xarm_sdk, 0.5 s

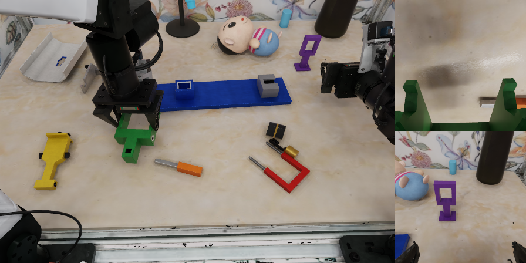R 378 -308 102, 96 -1 -26, 0 -100 3, 93. L 246 150 70, -8 -9 -99, -14 -98 10, 72. Camera -111 36 481, 63 -1 -77, -2 -100 -1
right.set_servo_cartesian([378.3, -308.1, 102.3, 172.5, -74.5, 7.0])
right.set_gripper_position(850)
left.set_servo_cartesian([245.8, 150.0, 70.4, 174.2, 3.7, -8.6])
left.set_gripper_position(658)

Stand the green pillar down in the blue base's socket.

right.set_servo_cartesian([378.3, -308.1, 102.4, 172.5, -74.5, 7.0])
left.set_servo_cartesian([284.2, 128.0, 109.9, 163.4, -16.6, -22.9])
left.set_gripper_position(520)
